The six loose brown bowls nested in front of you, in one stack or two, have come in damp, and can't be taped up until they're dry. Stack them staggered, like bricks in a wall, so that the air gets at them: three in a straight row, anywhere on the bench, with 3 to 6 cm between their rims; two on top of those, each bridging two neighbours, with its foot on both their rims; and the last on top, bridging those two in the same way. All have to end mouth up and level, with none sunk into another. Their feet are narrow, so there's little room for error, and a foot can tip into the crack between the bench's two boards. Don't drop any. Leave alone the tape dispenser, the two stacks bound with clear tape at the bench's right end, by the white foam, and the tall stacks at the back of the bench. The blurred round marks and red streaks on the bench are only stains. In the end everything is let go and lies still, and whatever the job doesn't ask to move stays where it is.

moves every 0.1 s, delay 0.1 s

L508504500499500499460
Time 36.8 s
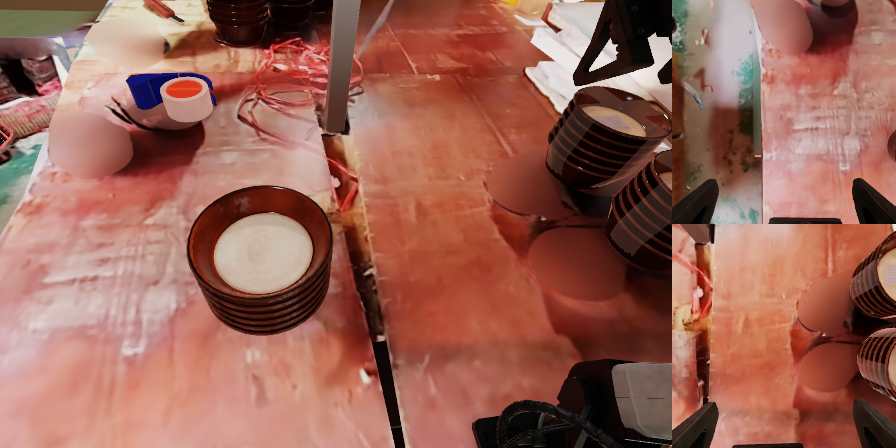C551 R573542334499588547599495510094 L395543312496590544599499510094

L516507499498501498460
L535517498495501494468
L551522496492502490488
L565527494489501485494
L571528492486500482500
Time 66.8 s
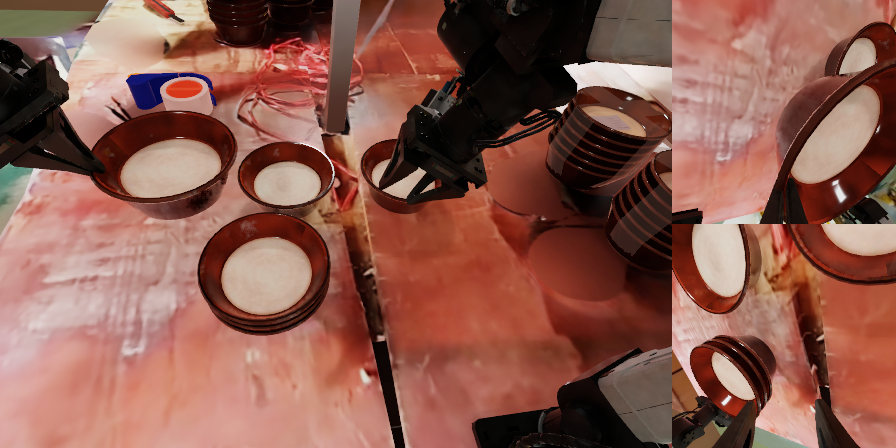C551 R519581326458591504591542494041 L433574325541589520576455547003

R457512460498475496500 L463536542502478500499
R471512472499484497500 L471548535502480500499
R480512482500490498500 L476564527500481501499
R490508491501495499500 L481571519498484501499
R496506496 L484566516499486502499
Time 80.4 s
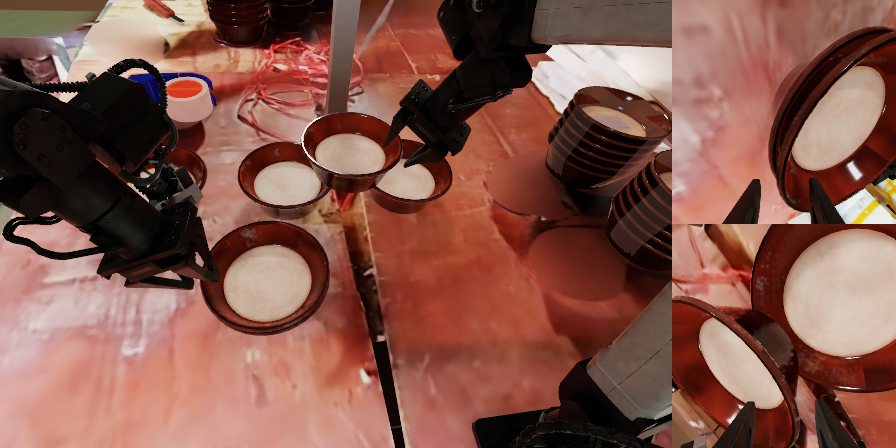C551 R527587356462590518579543455041 L463600305545589499589455508034

R520461484497500498500 L500500507502498501481
R522454479497498498500 L499502505501498501490
R523450474498497499500 L500503504
R519457471498496499500 L500502504
R514467471498496500500 L499501503
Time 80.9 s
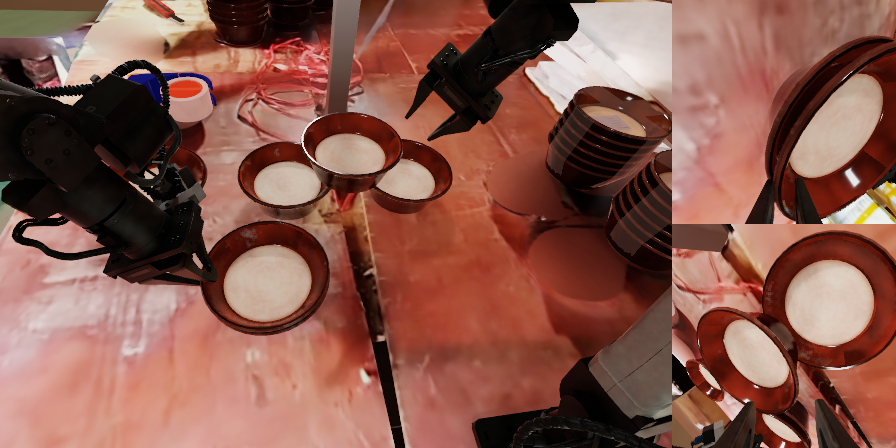C551 R534574357463591520577542452041 L464601306546589500589455509015

R507478473497495500500 L498501503
R504485477497495500500 L498501503
R502487480498495501500 L498500503
R500488483499496501500 L498501502
R499490484499496501500 L498501502
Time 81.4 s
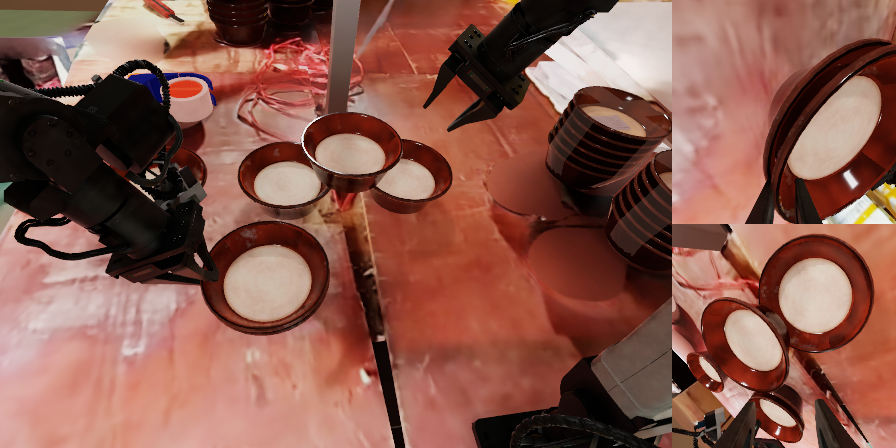C551 R538569353465592518578540452041 L464601306546589500588454509015

R498489485500496502500 L498500502
R498489486500496502500 L498500501
R498489487500496502500
R498490488500497502500
R499492492
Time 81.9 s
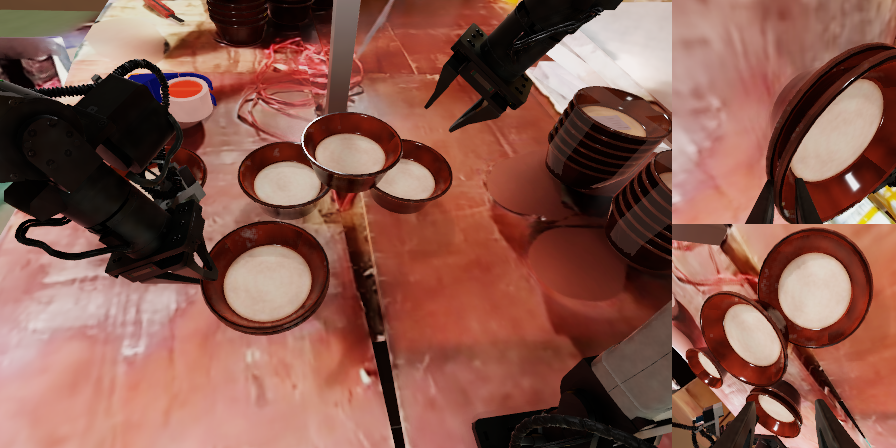C551 R538568351464592517579540453041 L464601307545589501589455509015

R499496495
hold
hold
hold
R500502501
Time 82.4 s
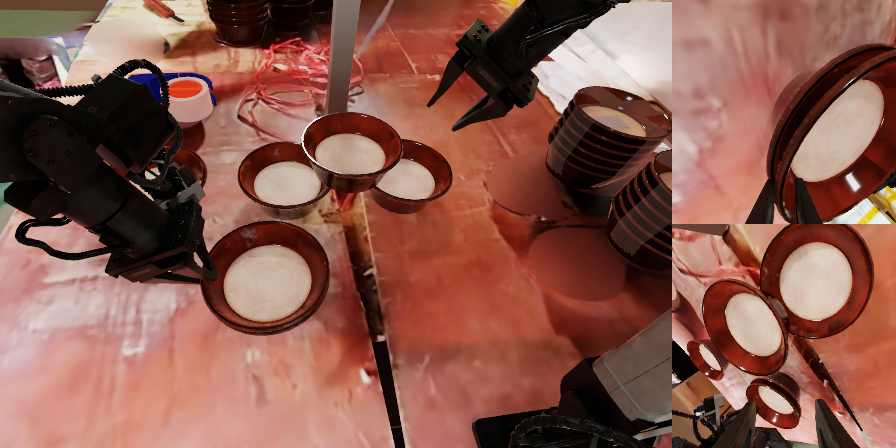C551 R537566349462591516579541455041 L464601307545589501589455509015

R500502501
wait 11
L500500500500500500486
L500500500500500500486
hold
hold
hold
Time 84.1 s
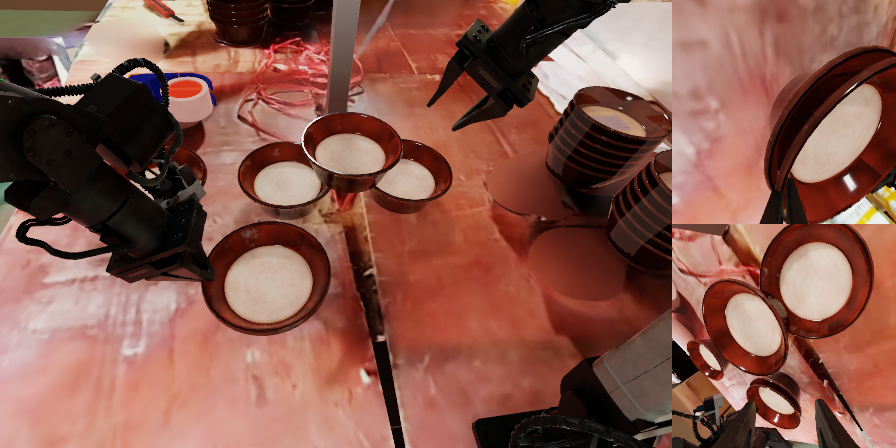C551 R537566349462591516579541455041 L464601307545589502589455510003

hold
L500490500
L501479500
L502463501
L504449501
L507445501502501497499
L509448500503501495499
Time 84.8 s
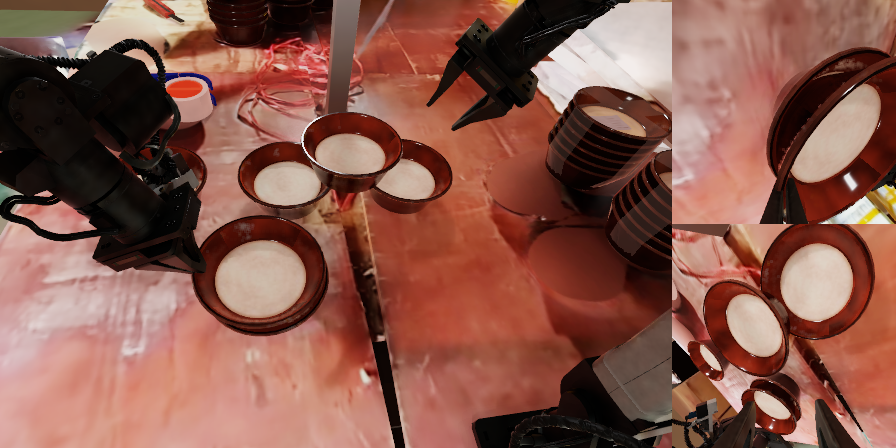C551 R537566350462591517579541455041 L462595308540591500591460511003

L509461497502501495499
L508471496502501495499
L508478497502501494499
L509479499503501494499
L510478501504501493499
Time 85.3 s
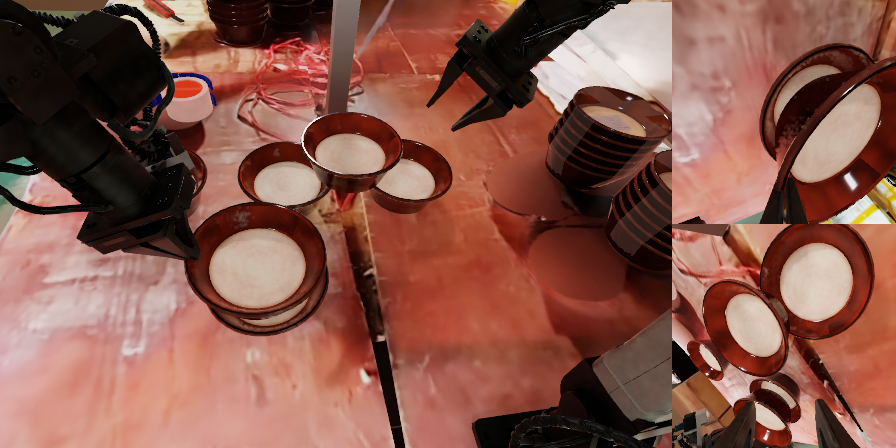C551 R537566350462591516579541455041 L462589307539592498592461512003

L510478503505501493499
L510480503505501493499
L509485502503501494499
L508492500501501495499
L506498500499501497499
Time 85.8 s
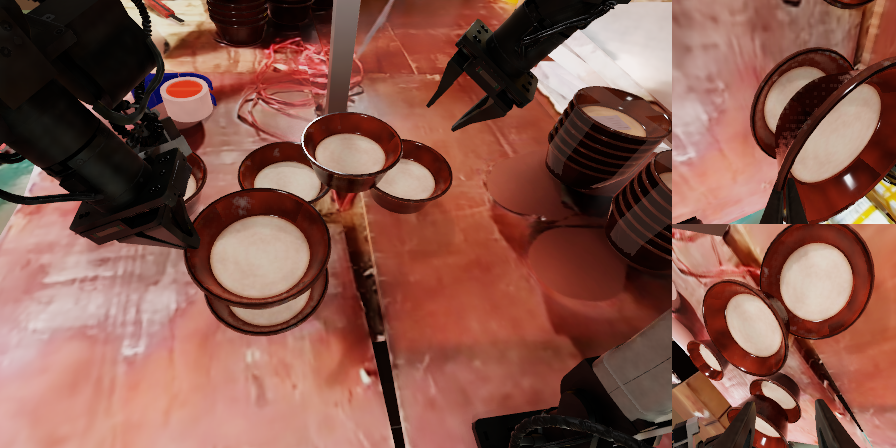C551 R537566350462591516579541455041 L464584307542591502590458509003

L503500500
hold
hold
hold
L500502501
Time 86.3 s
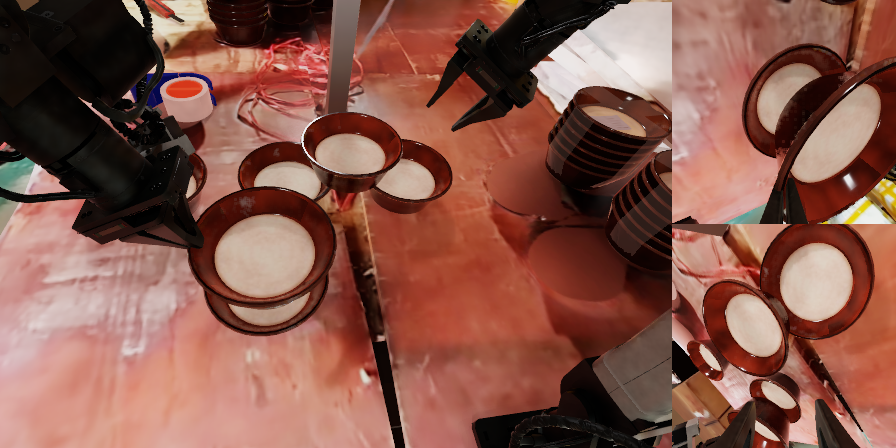C551 R537566350462591516579541455041 L465583307545590501589456509003

L500502501
L500502501
L500502501
L500502501
L500502501
L500502501
L500502501
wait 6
R496503494 L496499508501498500499
R492507487500499499500 L492499514
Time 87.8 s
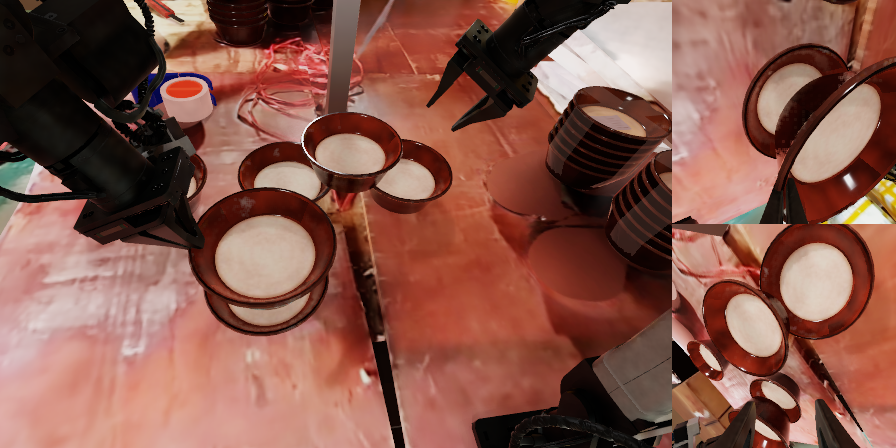C551 R537566349462591516579541454042 L465583307544590501589456509003

R481513472501497499500 L482497529500493500499
R472512460504495499500 L472496542500489499499
R463510449507494500500 L462495554500483499499
R460510447509494500500 L458495558499480499499
R459514448509494500500 L459497557498479499499
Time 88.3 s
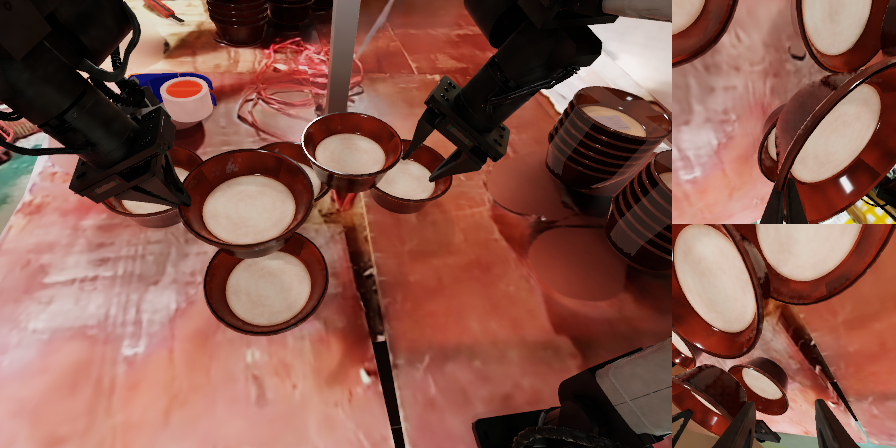C551 R528578333463593508583536458042 L456582324545589510586454523003

R459518450508495500500 L461499556497479499499
R460520453508497501500 L469508544496483499499
R460520455508498502500 L475514534496487499499
R464516465508500503500 L483520519496492499499
R466513475508502503500 L489521513498495500499
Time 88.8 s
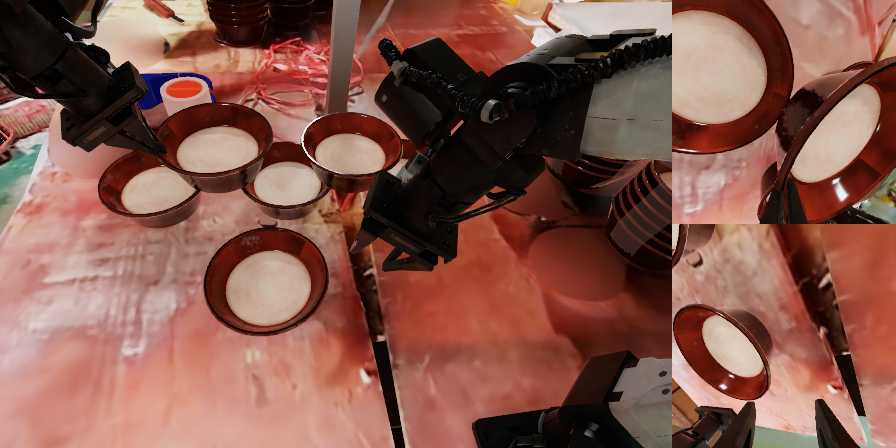C551 R512591306466594504590533472042 L443584345542589518578454543003

R473508490507504504500 L493517509500497500499
R479507498507505504500 L496514508
R486503505505505504500 L496512505
R492501506504504502500 L496512502
R494497506504502502500 L496512499
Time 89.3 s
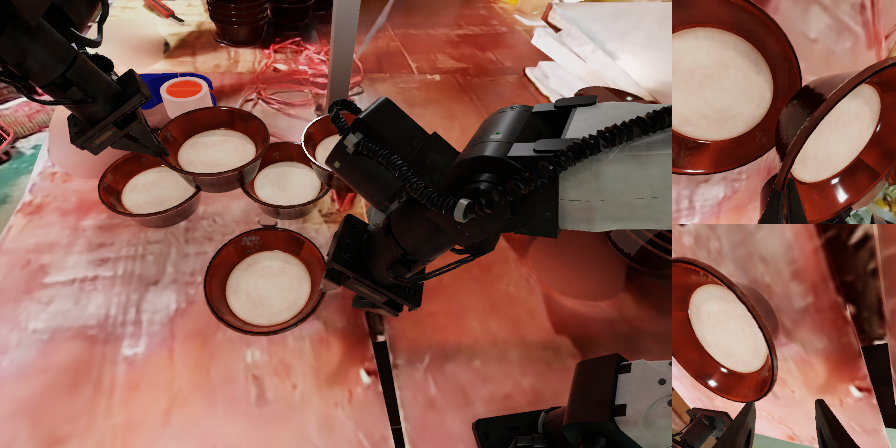C551 R504596299465593507589536473042 L442587348542589519577454545003

R496496505504501501500 L495513498
R497497503503501501500 L495513497
R498497503503500501500 L496510498
R498497502 L497505500
R499498502 L499501501
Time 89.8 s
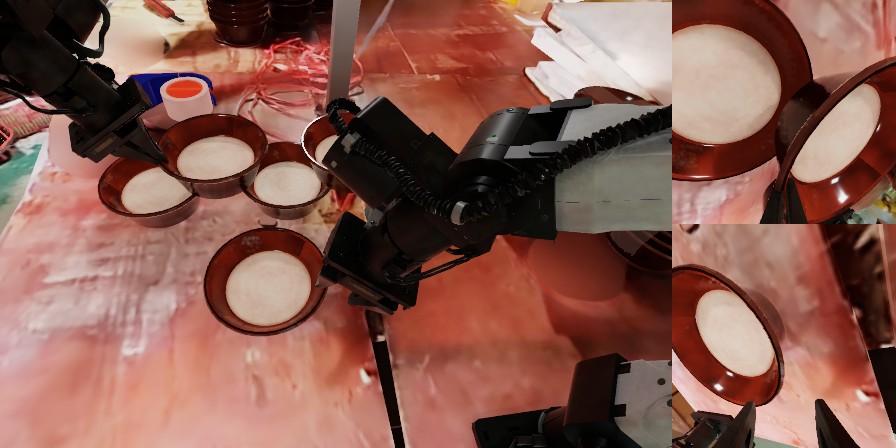C551 R503596300464593509588537472042 L441590348542589518576455546003

R500498501
hold
hold
hold
hold
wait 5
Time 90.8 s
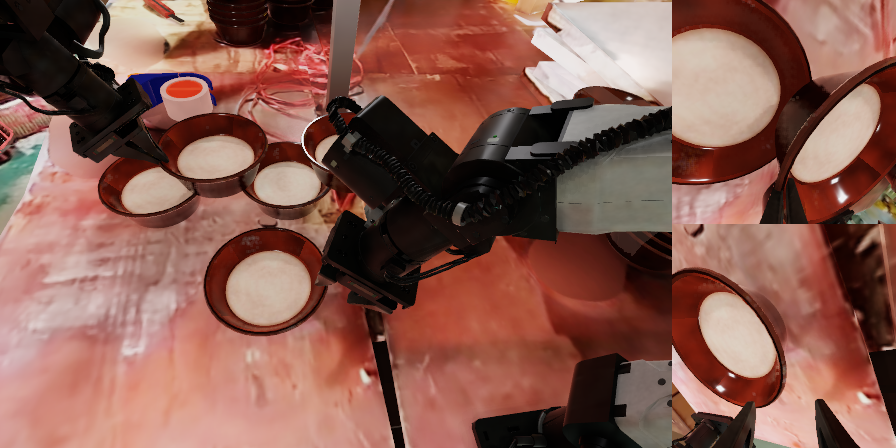C551 R503596301464593511588538472042 L441590348542589519576454546003

hold
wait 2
R494507504 L499500499500500500540
R489514508 L499500499500500500540
R486522509 L499500499500500500528
R485529507 L499501498
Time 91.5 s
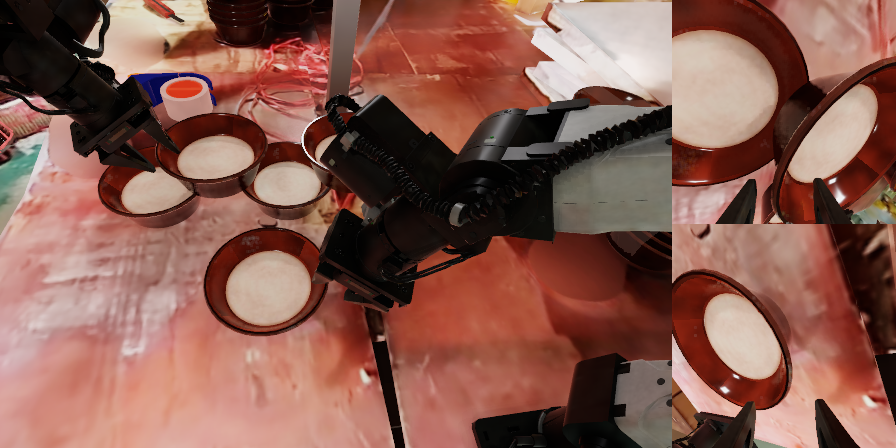C551 R502597302463592511588539473042 L441590349542588520576454546041

R488524505500500499486 L496494496
R490517504500500500486 L493486495
R492509503501500500492 L487470491
R495507502 L482454488
R497507501 L481441486
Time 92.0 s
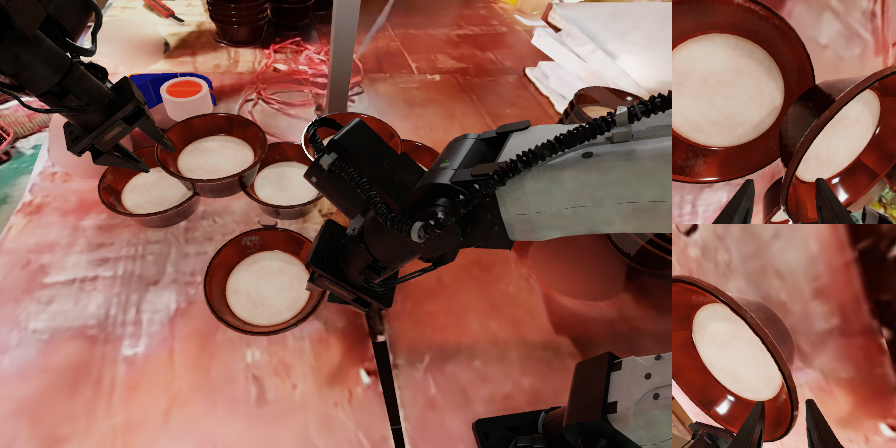C551 R498602303463592511588539473029 L438588348542589519575454548043

R499508501 L481437482
R500508501 L486450479499503501500
R500507500 L490465478497504501500
R499503500 L495478479496504501500
L497483482497504500500
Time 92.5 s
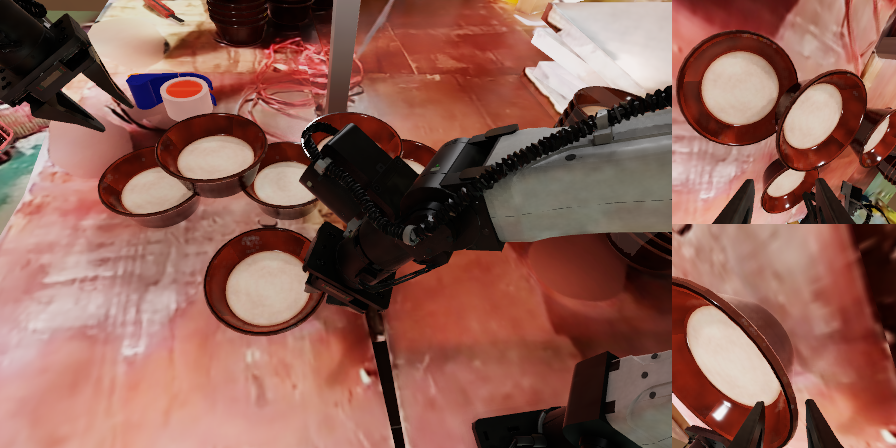C551 R498604303464593511589538473028 L431571347542588523574453548043

L499486486498503500500
L499486489499503500500
L500487492500503501500
L501487493501503501500
L501488493501503501500
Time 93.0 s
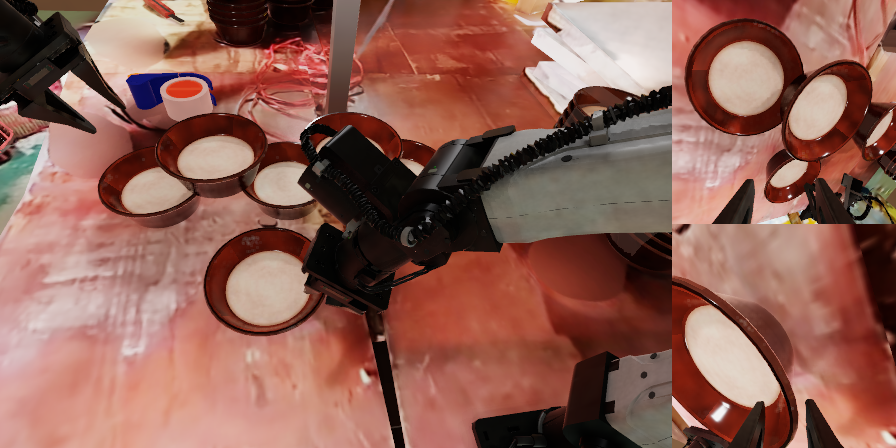C551 R498604303464593511589538473028 L430571345542588520574454548043

L501488493501503501500
L501489494
L500492495
L500495496
L500498498
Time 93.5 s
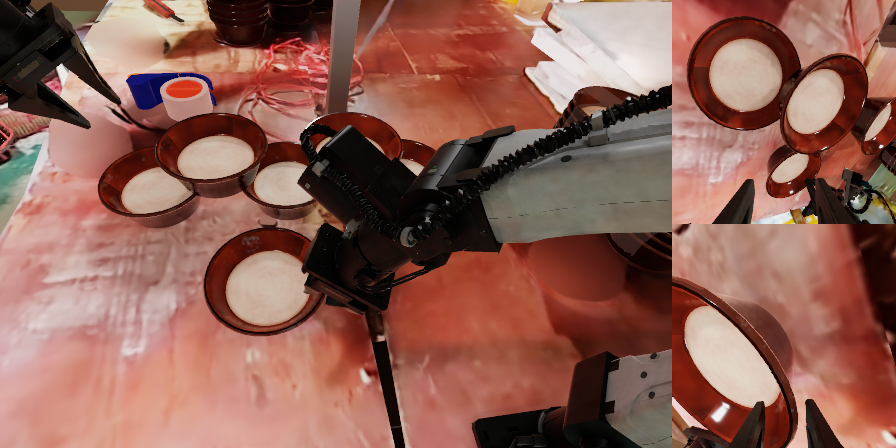C551 R498604303464593511589537473028 L430568344542588520576454546043

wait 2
L500501502
L500501502
L500501502
L500502501
L500502501
L500502501
L500502501
L500502501
L499502501
L499502500
L500502500
L500502500
L500502500
R500499500500500501471 L499502500
R500499500500500501471 L500502500
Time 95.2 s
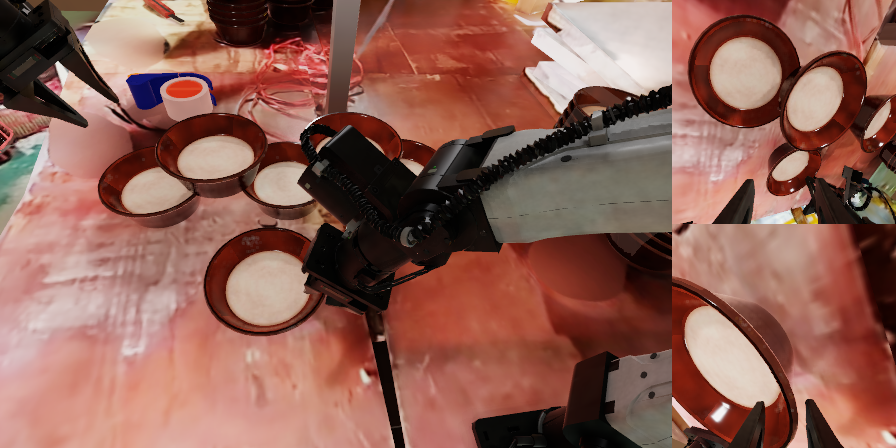C551 R498604303464593511589537473019 L430567343542588520576454546043

R500499500500500500491
L500502500
L499502500
L499502500
R500491500
R499482500
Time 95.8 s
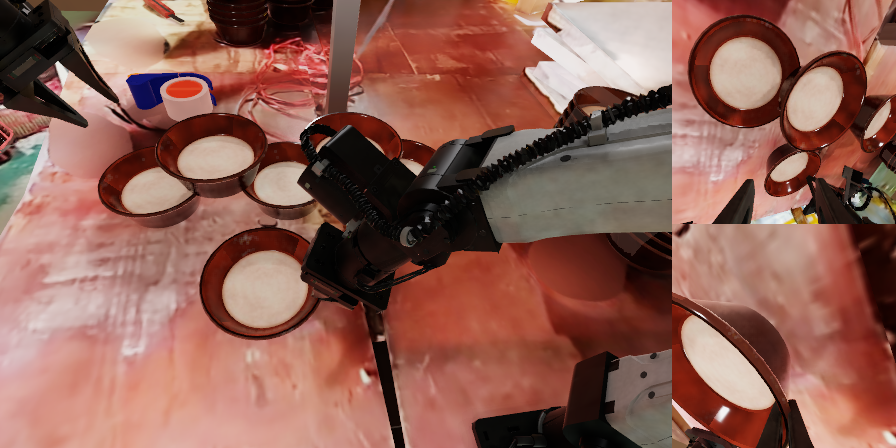C551 R498604303464593511588537472005 L430567343542588520576454546043

R498469500
R495458502
R493454503502499504496
R493455503503499505496
R496467501502500505496
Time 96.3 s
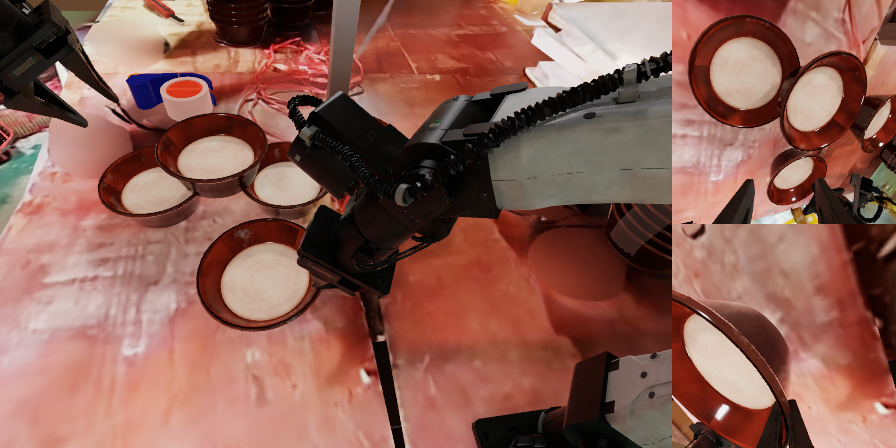C551 R498597304468594509590533471005 L430567343542588520576454546043

R497477500502499504496
R497483500502499505496
R496483501503500505496
R493482503503499506496
R493482503504499507496
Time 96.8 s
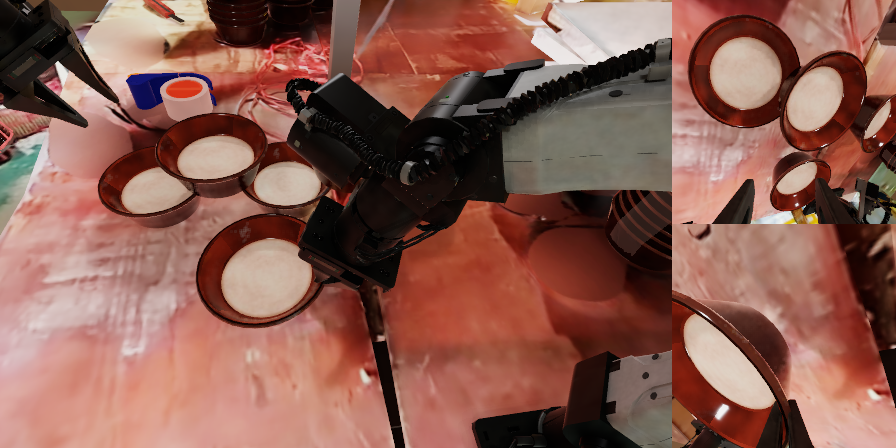C551 R499594303470595508590531471005 L430567343542588520576454546043

R492483503504499507496
R493486503503499506496
R493492503502499504496
R495497502
R496500502
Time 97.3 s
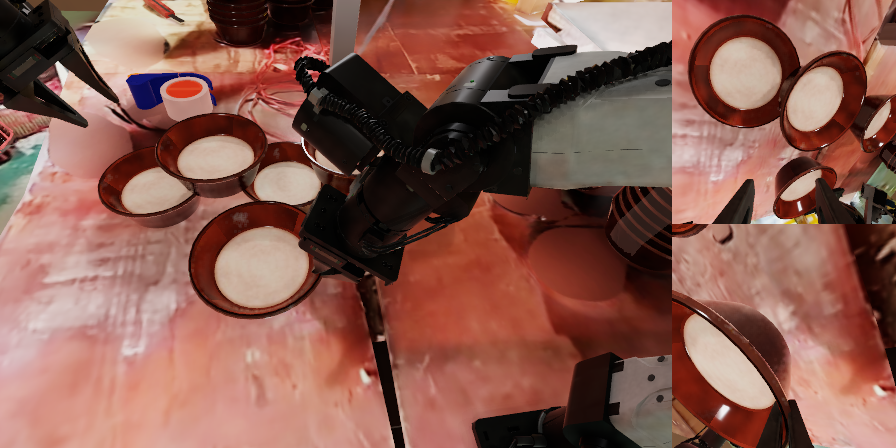C551 R498590304465593511589536472005 L430567343542588520576454546043

R497500502
R497500502
R498501501
hold
hold
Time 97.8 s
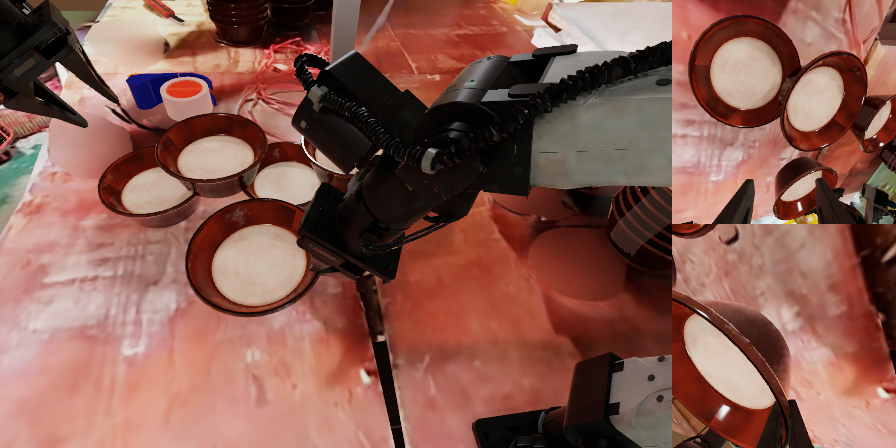C551 R497589304464593511589538473005 L430567343542589520576454546043

hold
R501502499
R501502499
R501502499
R501502499
R501502499
R501502499
R501502499
R501502499
R501494500
R501487500
R501469505
R502454509
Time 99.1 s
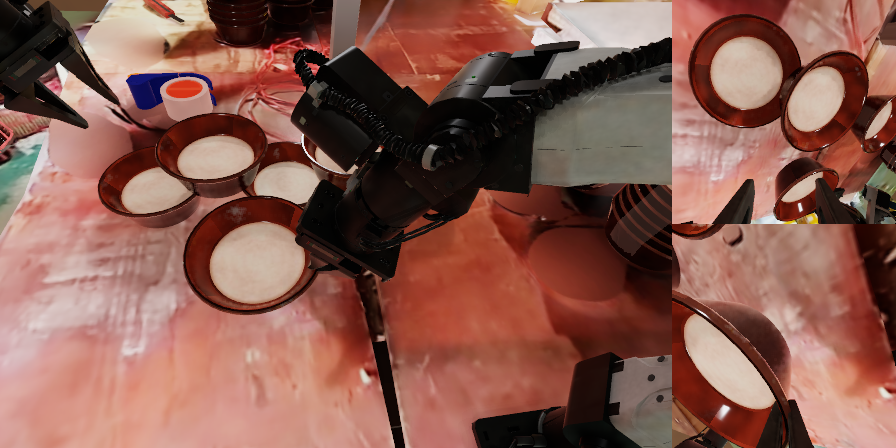C551 R497587304464592512588538473005 L430567343542589520576454546043

R504449518498500499496
R508456525496501497496
R514473535494501495496
R516486540492499493496
R517495550492498494496
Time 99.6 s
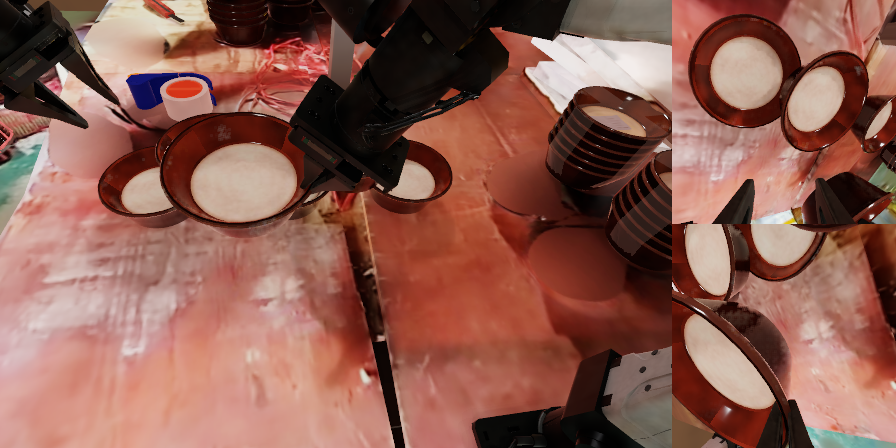C551 R495567318460590517586543472005 L430567343542589520576454546043

R515497558492497495496
R513500560493496497496
R511502557493495498496
R508510542493495499496
R507517529492495499496
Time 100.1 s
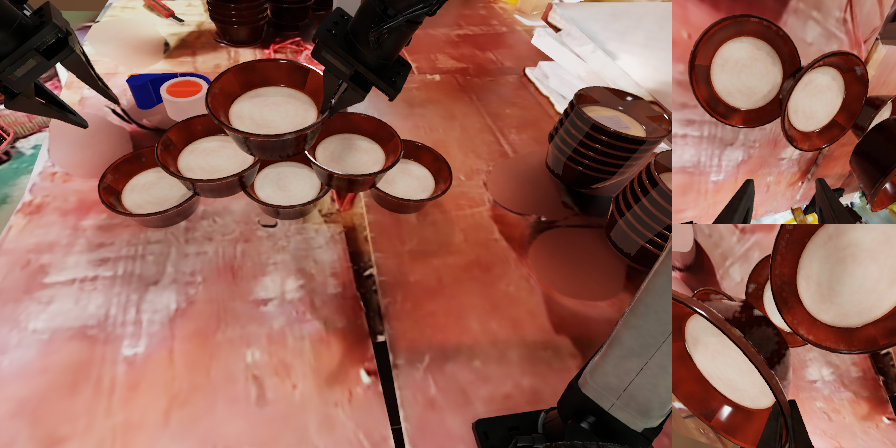C551 R499564348464592516586540469005 L430567343542589520576454546043

R505522511491495499496
R503523503492495500496
R502520497493496501496
R501518495494498502496
R501517495494499502496
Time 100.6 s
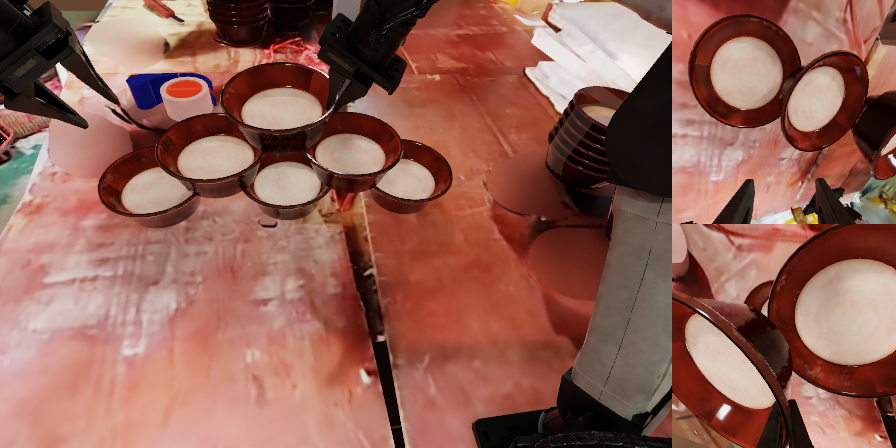C551 R501570355465593513588538471005 L430567343542589520576454546043

R501513495494499501496
R500506496495499502496
R500505497495499502496
R500505496495500502496
R500505497495500502496
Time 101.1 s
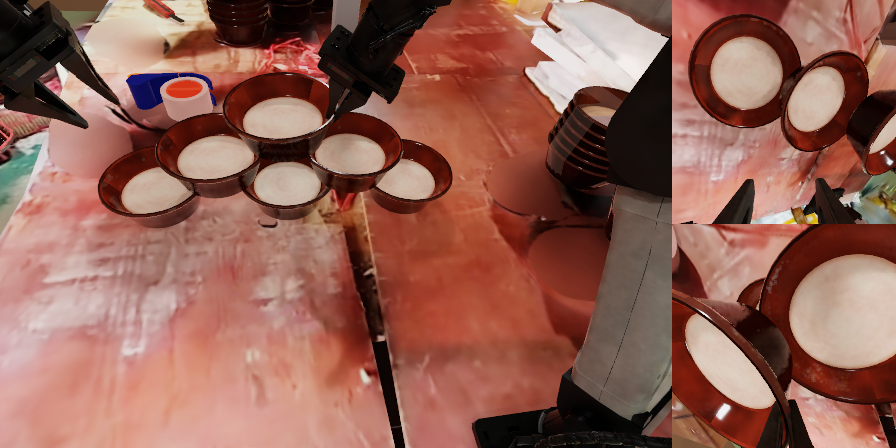C551 R501572355465593511589537471005 L430567343542589520576454546043

R500505497496500502496
R500505497496500501496
R500505497497500500496
R500505497
R501503497
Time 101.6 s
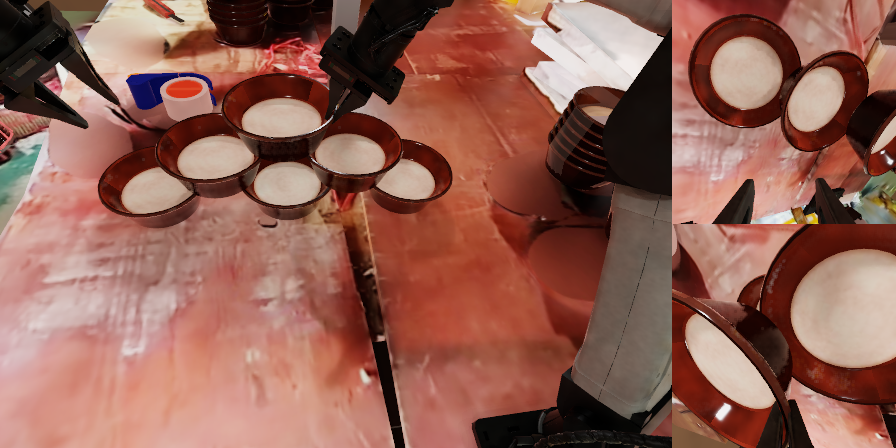C551 R501573355463592509588538471005 L430567343542589520576454546043

R502502497
R502501497
R502501497
R502501497
R502501497
R501501497
R501500498
R501500498
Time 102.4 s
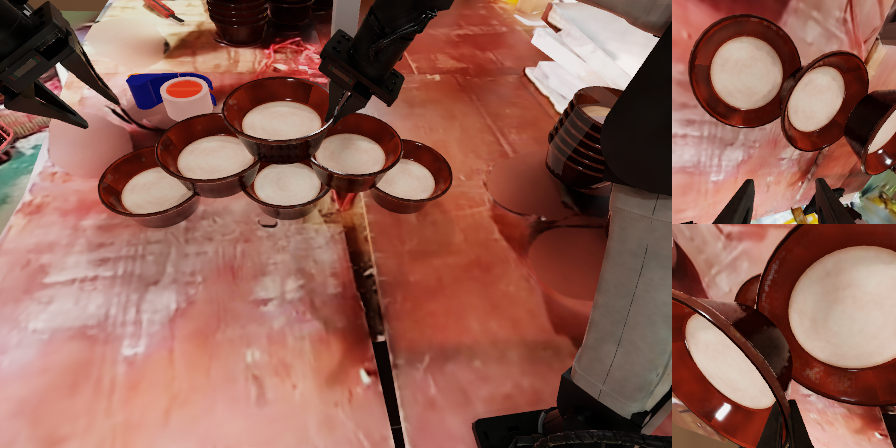C551 R501574355463593508588538470005 L430567343542589520576454546043

R501500498
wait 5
R501500499500500500539
R501500499500500500539
R501498500500500499525
R501497501
R501496502
R501496501
R504490501
R507484500
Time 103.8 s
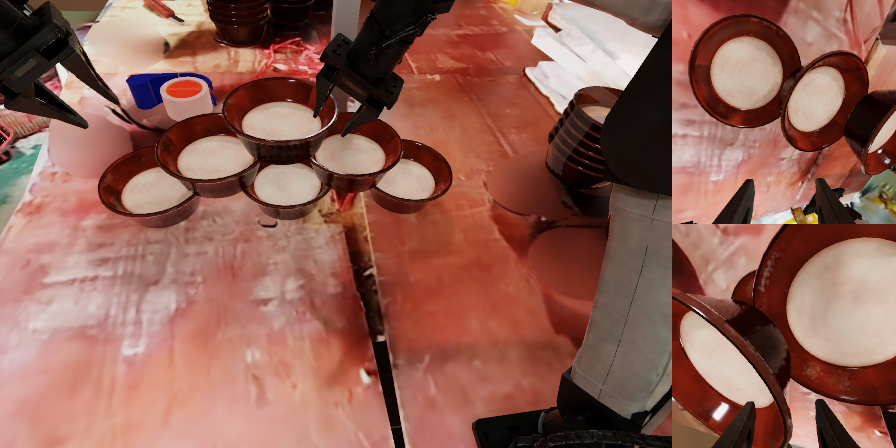C551 R501574354463593507588537470042 L430567343542589520576454546043

R512472499
R518466497501499499500
R528457491504494497500
R534455484506490494500
R535460477506488493500
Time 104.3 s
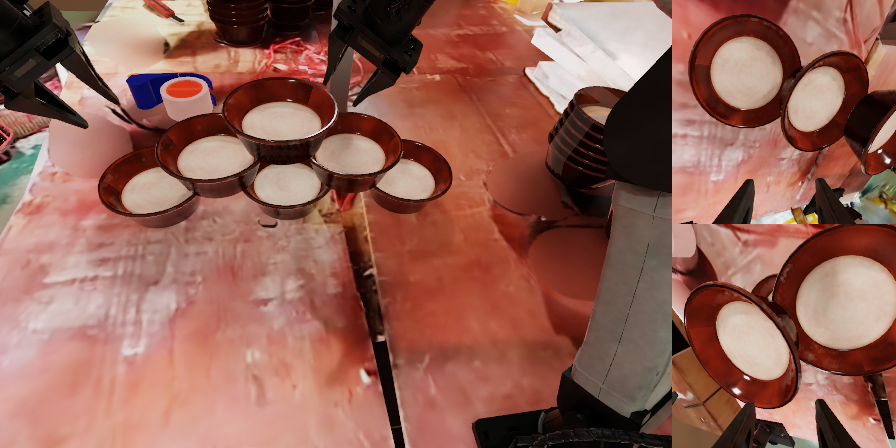C551 R504561354462592510588540473042 L430567343542589520576454546043

R533465475506488493500
R528479478504490493500
R522491484502493494500
R515501491501495495500
R510505497500497495500
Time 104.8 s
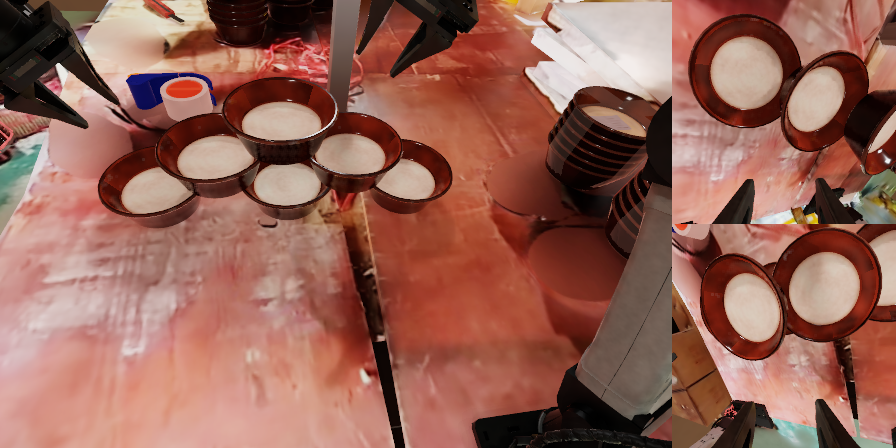C551 R512548346462592512591539485042 L430568343542589520576454546043

R508507500500498495500
R507507502500499496500
R507507503500499496500
R506507503500500496500
R506506502500500497500
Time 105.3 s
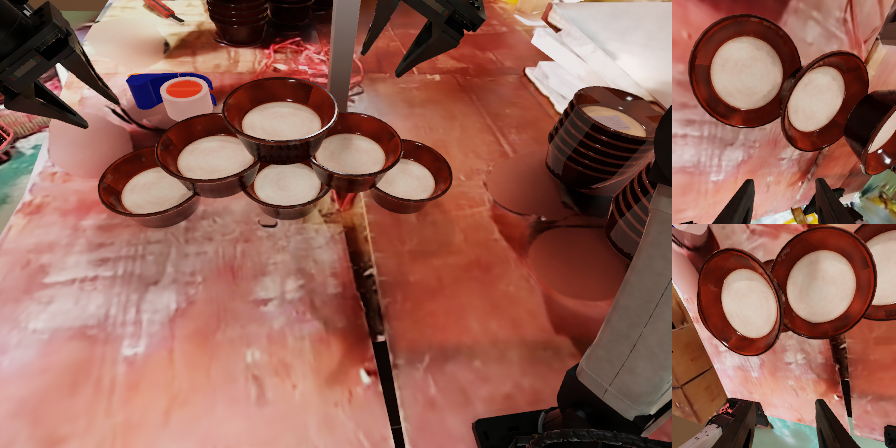C551 R514547345463592512592538488042 L430568343542589520576454546043

R504506502
R502505501
R500502501
hold
hold
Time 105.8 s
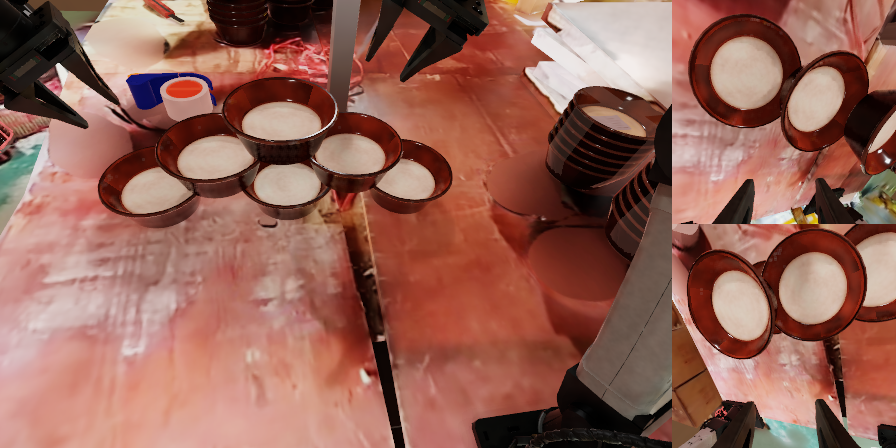C551 R515549346466593511593536487042 L430568343542589520576454546043

hold
hold
hold
R499498501
R499498501
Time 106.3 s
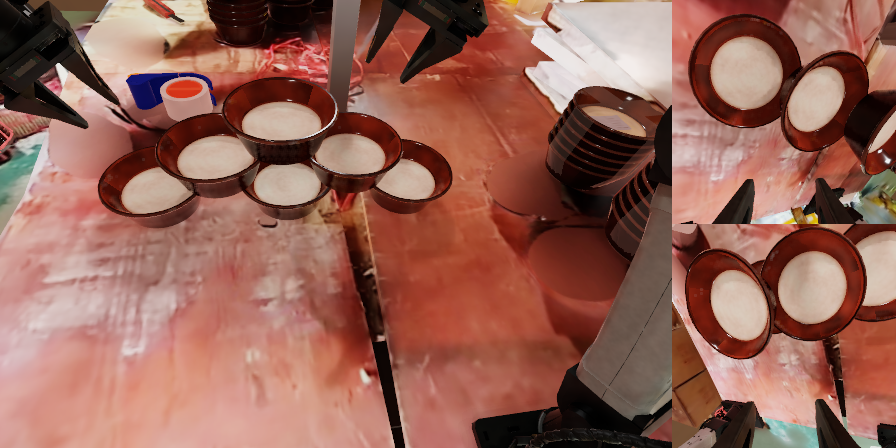C551 R515549346466593511593535487042 L430568343542589520576454546043

R499498501
R499498501
hold
hold
hold
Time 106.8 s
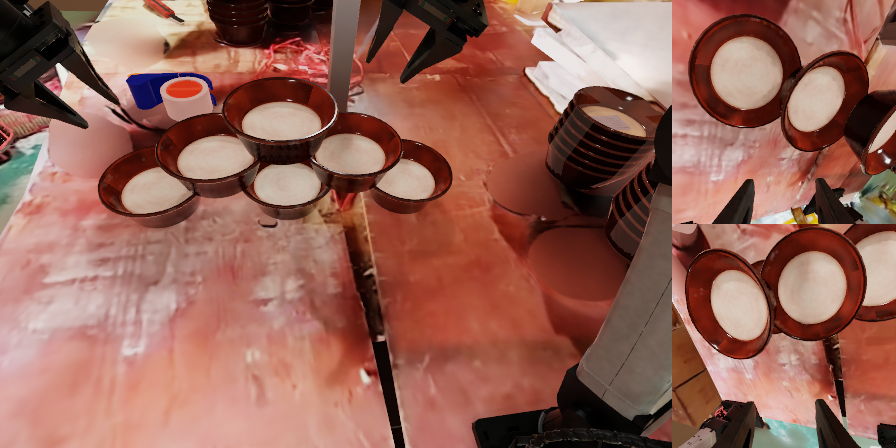C551 R515549346466593511593535487042 L430568343542589520576454546043

hold
hold
hold
hold
hold
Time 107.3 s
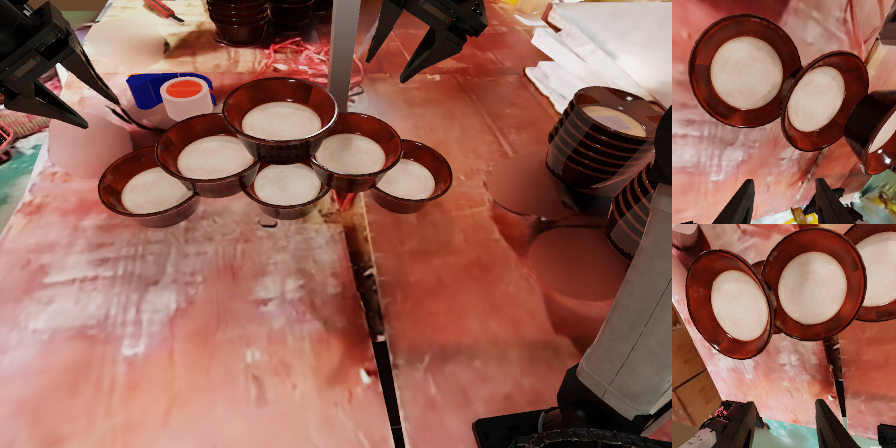C551 R515549346466593511593535487042 L430568343542589520576454546043

done
